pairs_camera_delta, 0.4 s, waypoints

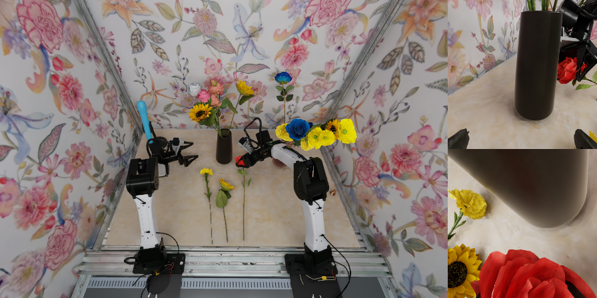R 87 71 998, -73 35 59, 50 -31 81, 55. L -162 6 987, 93 -27 24, 36 71 -60, 93. Camera 881, 1 -63 -77

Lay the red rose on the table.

R: position x=-2 y=+25 z=+17 rotation rx=-3.1 ry=-1.4 rz=-0.9 grip=-7 | L: position x=+0 y=+0 z=+0 grip=+1
